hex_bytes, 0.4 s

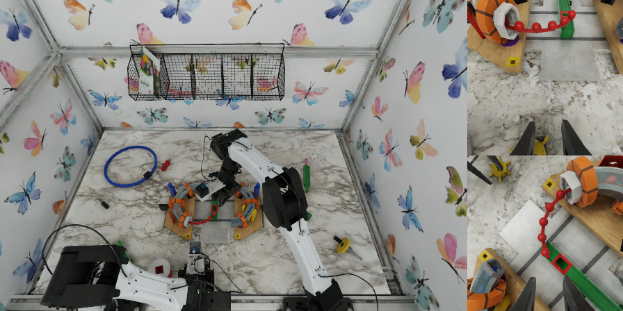R -52 788 440, -30 88 -38, -67 9 73, 31. L -104 844 251, 0 62 78, 100 -1 0, 29. Camera 883, 0 78 63, 100 0 0

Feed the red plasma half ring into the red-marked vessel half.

7F07FD8A18018246F0A92800800800800800800B19
